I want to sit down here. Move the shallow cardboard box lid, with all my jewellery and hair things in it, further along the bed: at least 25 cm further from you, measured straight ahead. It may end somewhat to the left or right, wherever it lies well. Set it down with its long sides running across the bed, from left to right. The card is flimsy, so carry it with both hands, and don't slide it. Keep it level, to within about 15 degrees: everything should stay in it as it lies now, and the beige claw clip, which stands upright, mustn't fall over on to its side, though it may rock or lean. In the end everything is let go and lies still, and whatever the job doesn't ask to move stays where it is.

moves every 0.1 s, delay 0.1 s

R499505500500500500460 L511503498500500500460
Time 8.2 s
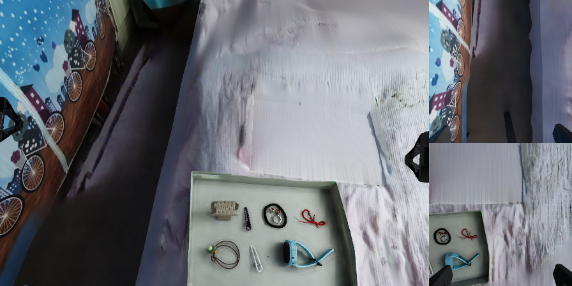C557 R586599307506588547599500488095 L409600326504588547599501490094

R498509499500499500460 L521507495501500500460
R496515498500499500460 L533511492502499500461
R495514499501498500481 L536510490503496500481
R494513500503498500489 L537508491505494500490
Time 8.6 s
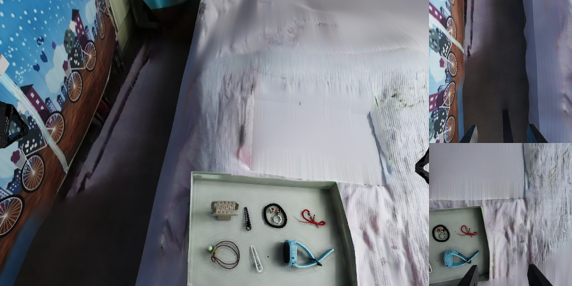C557 R585605306504590543599501488038 L420605324506589546599502484037

R495506502504498499500 L521503496504493500500
R494507503504497499500 L520506497504491499500
R494508504504497500500 L523507497505491500500
R493513502503497500500 L534511493504493500500
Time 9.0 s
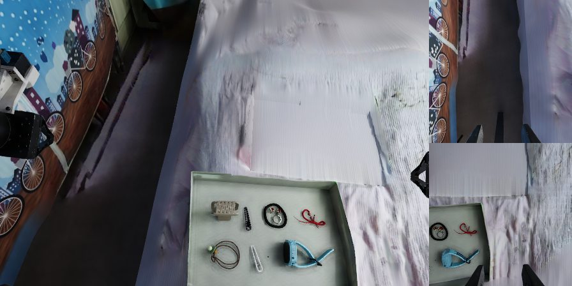C557 R584609305504590543599501489037 L430608322504588547599503486037

R494509503503497500500 L522506496504493499500
R493509503504497500500 L519505498505491499500
R493510503504497500500 L522508498505491500500
R491514502503496501500 L533512494505493500500
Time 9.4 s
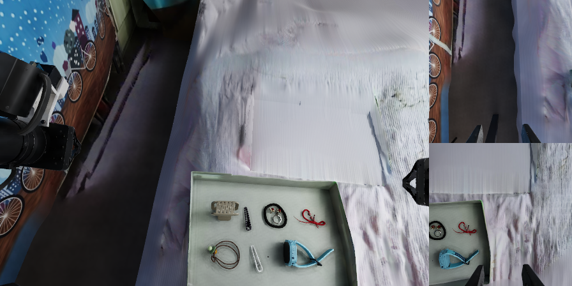C557 R583614304503590543600501490037 L440611320504587550599504486037

R493508503504496501500 L522509497504493500500
R493509504504496501500 L520511499504491500500
R492511504504496500500 L523512499504491500500
R491515502503496500500 L532516495504493501500
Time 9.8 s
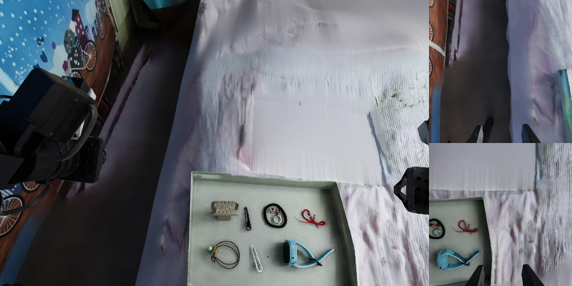C557 R582619304501591542600502492037 L450614318503585552599504488037

R492510503503496500500 L523512498503494501500
R494510504504496500500 L521513499504493501500
R494512504504496501500 L523513498505492501500
R492518502503495501500 L530517495505493501500
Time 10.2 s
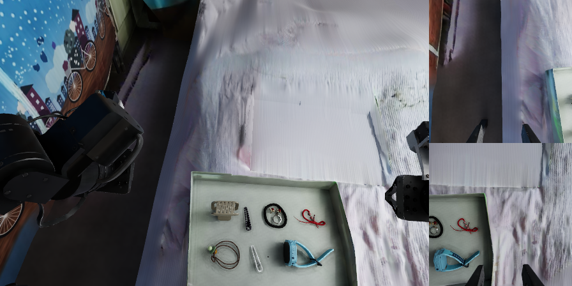C557 R581625303500591542600503494037 L460618316502584554599505490037

R492511503503496501500 L522514497503494501500
R492512504504495501500 L520514498504493501500
R492513504504495501500 L522515497505493501500
R491520502503494501500 L529519494506494502500
